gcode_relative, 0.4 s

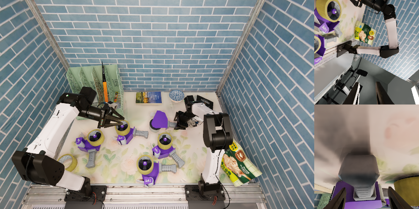R 391 -186 49, 8 47 -88, -100 6 -5, 64. L 237 106 327, -10 -93 -34, 34 -35 87, 26. Camera -124 -48 880, 64 -1 -77, -1 -100 1

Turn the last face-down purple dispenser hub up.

T1 G91 G1 X1.3 Y10.9 Z-20.9 A0.0 B0.0 C0.0 S64.7
T2 G91 G1 X0.0 Y0.0 Z0.0 A0.0 B0.0 C0.0 S26.1
